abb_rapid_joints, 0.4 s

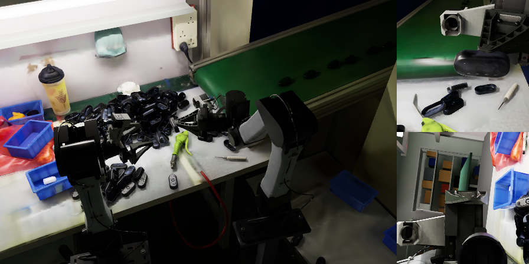R joints 10 85 27 55 -64 79, 296 -24 195, 28 96 -3, 13 -6 -99, 2. L joints 4 90 22 66 77 8, 290 87 173, 30 -95 -1, -95 -30 -10, 83. Camera -576 127 935, 73 -18 -66, -24 -97 0
T_ROB_R: MoveAbsJ [10.4,84.9,27.2,54.9,-63.8,79.1], vmax, fine, tool0;
T_ROB_R: g_MoveTo 1.9;
T_ROB_L: MoveAbsJ [4.3,89.8,21.8,66.2,76.8,7.6], vmax, fine, tool0;
T_ROB_L: g_MoveTo 82.9;

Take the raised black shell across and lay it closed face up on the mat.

T_ROB_R: MoveAbsJ [12.3,87.1,25.0,62.9,-66.0,89.6], vmax, fine, tool0;
T_ROB_R: g_MoveTo 0.0;
T_ROB_L: MoveAbsJ [1.0,90.2,21.5,70.3,74.8,-0.5], vmax, fine, tool0;
T_ROB_L: g_MoveTo 84.4;
